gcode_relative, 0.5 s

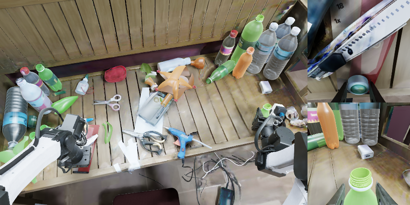R 488 -407 37, 98 -13 -17, -13 -99 0, 45. L 204 299 20, -2 0 -100, 17 -99 -1, 32. Camera 52 13 797, 49 5 -87, 11 -99 0

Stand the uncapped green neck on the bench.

T1 G91 G1 X-6.8 Y1.2 Z0.8 A-0.2 B-0.5 C0.1 S43.8
T2 G91 G1 X0.6 Y0.8 Z0.1 A0.0 B-0.1 C0.0 S43.9
